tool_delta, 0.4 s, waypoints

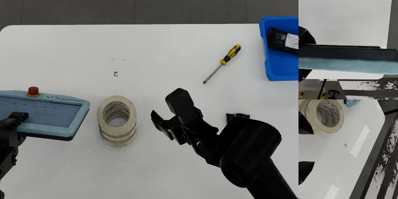R 39 963 315, -43 69 58, 80 -1 61, 51. L -334 948 273, 9 75 65, 9 -66 75, 28. Camera 1154, 0 94 33, 100 0 0

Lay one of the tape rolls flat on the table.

R519471536508493493499 L511503502534501500472
